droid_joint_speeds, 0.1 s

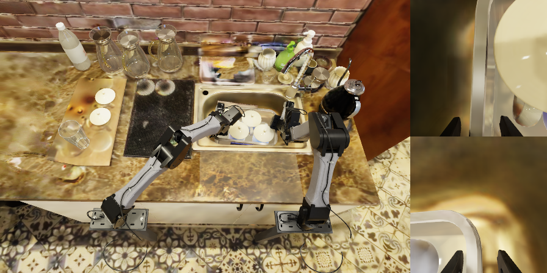R joints 1 132 59 32 -2 15, 504 -332 -71, 74 4 -67, -14 -96 -22, 36. L joints -46 159 133 -47 -25 -38, 450 -18 -71, 49 11 -87, -6 -99 -16, 40. Camera -140 47 964, 46 -2 -89, 1 -100 2

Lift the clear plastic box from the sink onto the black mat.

[0.00, 0.01, 0.01, 0.00, 0.00, 0.00, 0.62, 0.00, 0.00, 0.00, 0.00, 0.00, 0.00, 0.57]
